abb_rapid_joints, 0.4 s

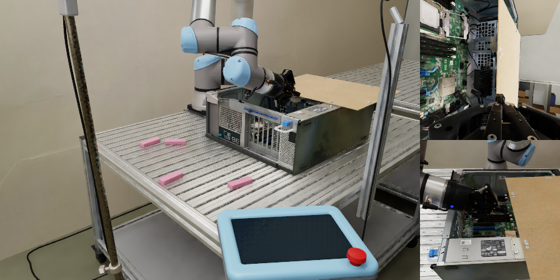R joints 47 -67 97 -61 -48 -69, 496 -38 192, 1 93 -38, -1 38 93, 0. Camera 1218 -1045 525, -70 61 -39, 66 75 0
MoveAbsJ [46.5,-67.0,97.4,-61.0,-47.7,-69.0], vmax, fine, tool0;
g_MoveTo 0.2;

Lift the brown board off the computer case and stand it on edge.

MoveAbsJ [48.2,-67.7,99.6,-63.2,-46.5,-68.1], vmax, fine, tool0;
g_MoveTo 38.0;
